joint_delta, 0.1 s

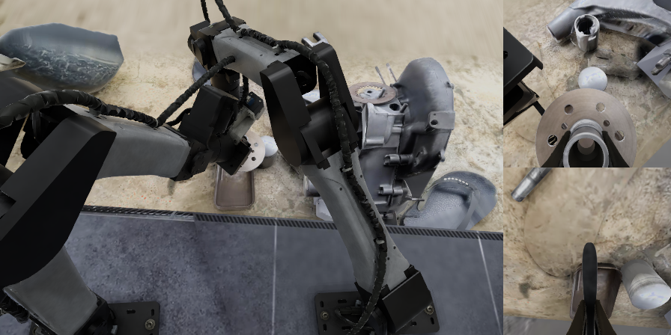R joints 29 152 125 -65 -1 26, 424 13 113, -5 0 -100, 5 -100 -1, 10. L joints -34 107 46 9 7 9, 334 -15 162, 43 -43 -79, -71 -71 0, 30. Camera 5 -4 775, 41 -5 -91, -5 -100 3

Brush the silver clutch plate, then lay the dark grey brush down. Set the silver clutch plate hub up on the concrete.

R494498479527504496490 L500500500500500500470
